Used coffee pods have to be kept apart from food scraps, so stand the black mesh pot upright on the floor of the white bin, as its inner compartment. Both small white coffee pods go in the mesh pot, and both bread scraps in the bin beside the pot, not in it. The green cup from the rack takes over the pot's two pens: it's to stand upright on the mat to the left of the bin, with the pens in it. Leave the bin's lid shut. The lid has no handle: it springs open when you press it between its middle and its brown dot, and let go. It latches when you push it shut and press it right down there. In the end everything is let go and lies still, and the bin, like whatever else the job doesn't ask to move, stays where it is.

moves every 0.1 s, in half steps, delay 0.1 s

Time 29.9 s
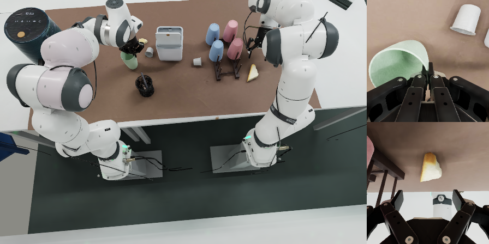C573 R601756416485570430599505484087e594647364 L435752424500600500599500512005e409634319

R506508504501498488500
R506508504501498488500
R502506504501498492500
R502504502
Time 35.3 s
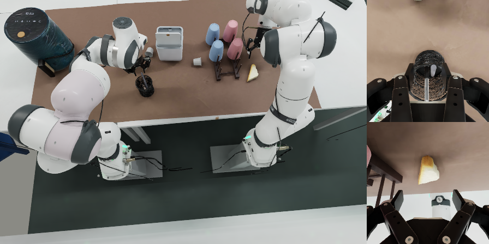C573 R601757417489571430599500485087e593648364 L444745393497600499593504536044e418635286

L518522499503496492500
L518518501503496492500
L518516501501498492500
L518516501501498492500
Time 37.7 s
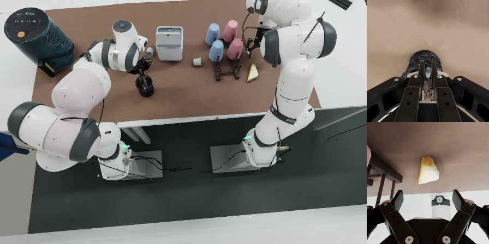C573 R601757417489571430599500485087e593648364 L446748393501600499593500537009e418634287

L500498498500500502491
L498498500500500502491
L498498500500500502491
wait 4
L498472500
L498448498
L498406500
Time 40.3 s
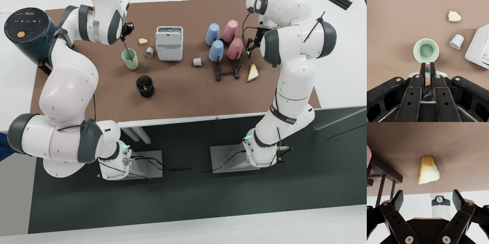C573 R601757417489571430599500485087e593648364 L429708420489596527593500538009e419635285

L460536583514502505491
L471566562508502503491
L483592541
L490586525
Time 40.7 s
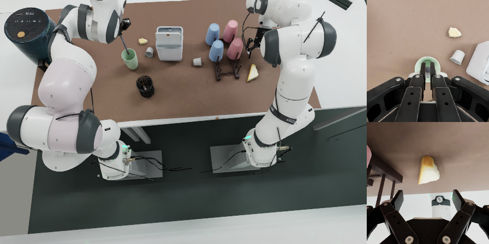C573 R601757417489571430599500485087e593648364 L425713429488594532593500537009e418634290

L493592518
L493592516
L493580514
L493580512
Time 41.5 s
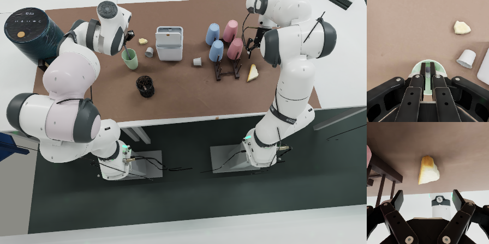C573 R601757417489571430599500485087e593648364 L424732429487594532594501535009e416633297

L497544512
L497540512
L497538510
L497540510
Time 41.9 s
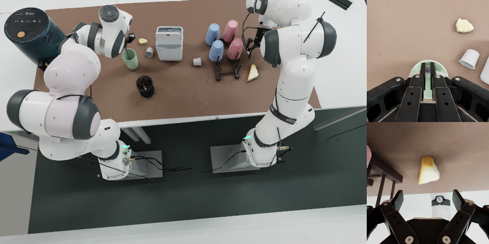C573 R601757417489571430599500485087e593648364 L424736429487594532594501535009e416633299

L497540510
L497540510
L497536510
L497530510
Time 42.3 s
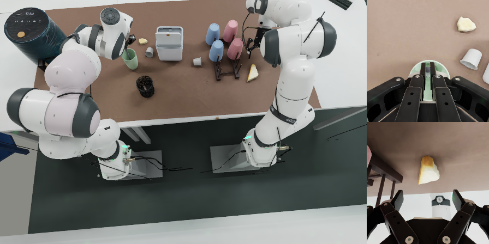C573 R601757417489571430599500485087e593648364 L424739429487594532594501535009e416633300

L497526510
L499522510
L499522510
L499520508
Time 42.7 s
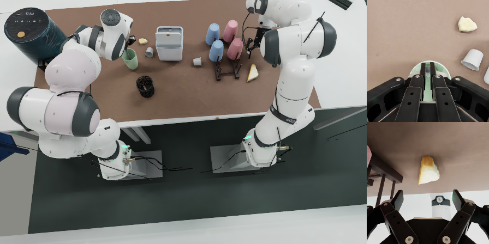C573 R601757417489571430599500485087e593648364 L424740429487594532593501536009e416633301

L500514506
L500506504
hold
L500496502
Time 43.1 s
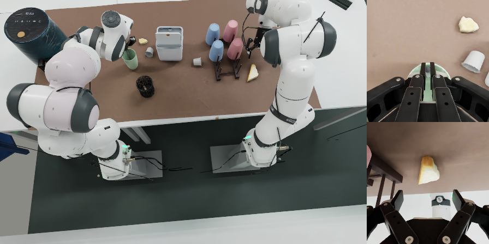C573 R601757417489571430599500485087e593648364 L424742430488594532593500537009e415633303

L500494500
L500494500
L500494500
L500494500
L500494500
L500496500
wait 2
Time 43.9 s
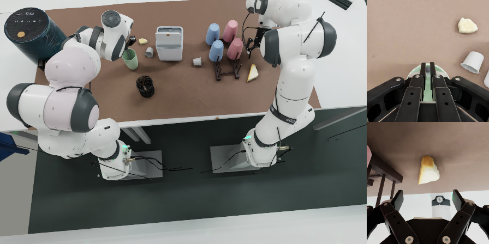C573 R601757417489571430599500485087e593648364 L424742431488594532593500537009e415633303

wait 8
L498498498500500502535
L498498498500500502535
L500500498500500500535
L500500498500498500524
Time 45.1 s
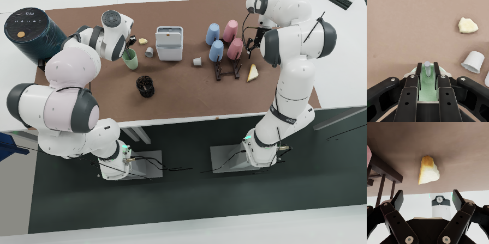C573 R601757417489571430599500485087e593648364 L424742430487594532593500536032e415633303

L500502500500498500512
hold
hold
hold
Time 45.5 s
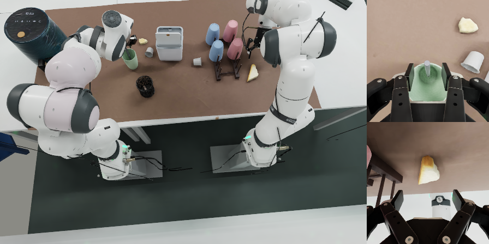C573 R601757417489571430599500485087e593648364 L424742430487594532593500537044e415633303

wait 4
L500476500
L500450500
L514430473496502498500
L528418444492502495500
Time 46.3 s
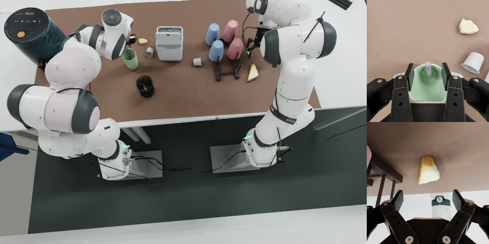C573 R601757417489571430599500485087e593648364 L423738430485594532592502538044e416633300

L542440417489504491500
L549464403487504489500
L550490399487506489500
L534504424491506489500
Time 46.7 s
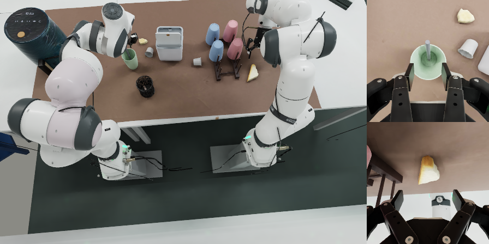C573 R601757417489571430599500485087e593648364 L429730419486596525592503540044e418634290

L534512426491506489500
L536514420489506487500
L543514409485506485500
L535508428489506487500
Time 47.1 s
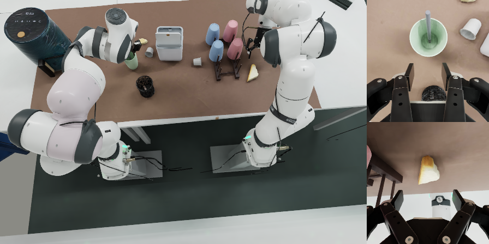C573 R601757417489571430599500485087e593648364 L434732408487597519591504540044e418636283

L538504427491506487500
L540506419489506485500
L547508407487506485500
L538506427491506485500
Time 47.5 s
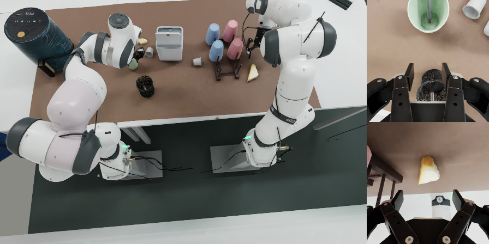C573 R601757417489571430599500485087e593648364 L439733398489599513592505540044e417637277

L540506425491506485500
L542506419489504485500
L549508407487504483500
L541506429491502485500
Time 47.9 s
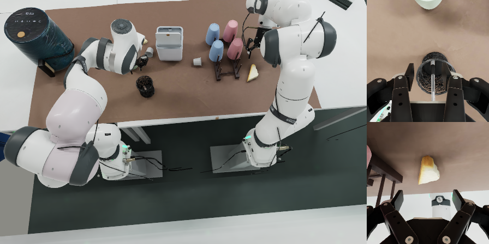C573 R601757417489571430599500485087e593648364 L443734387491599507592505538044e416639271

L542508427493502485500
L544510421491500483500
L546512417489500483500
L539524433491500485500
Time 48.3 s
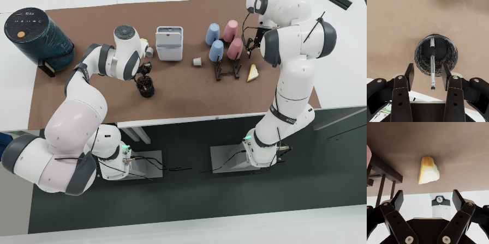C573 R601757417489571430599500485087e593648364 L448736378494600502592505538044e414641266

L532534450495502486500
L525540464497502488500
L524538474497502488500
L523534484501500488500
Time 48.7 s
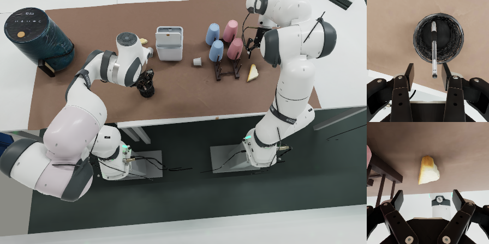C573 R601757417489571430599500485087e593648364 L449740372494600499592506538044e412642263

L525530490501500488500
L525530494501502488500
L527528494501502488500
L526528496501502488500
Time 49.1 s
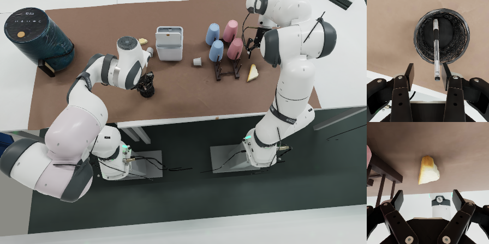C573 R601757417489571430599500485087e593648364 L448743371495600499592505539044e412642263

L528530496501502488500
L528526496499502488500
L530520496499502488500
L530516496499502488500
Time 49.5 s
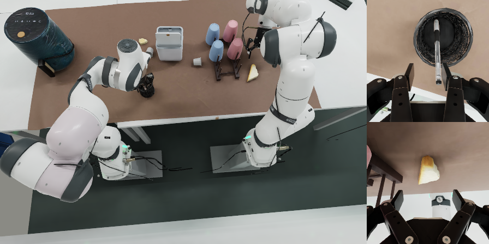C573 R601757417489571430599500485087e593648364 L448745371495600500592505539044e412642263

L530514496499502488500
L530512496499502488500
L530512496499502488500
L524512496499504490500
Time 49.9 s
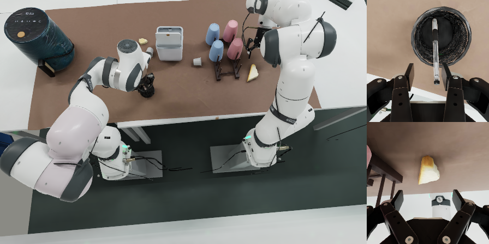C573 R601757417489571430599500485087e593648364 L450746371497600500592503539044e412641264

L514508497498504494500
L506504500
hold
L498496502
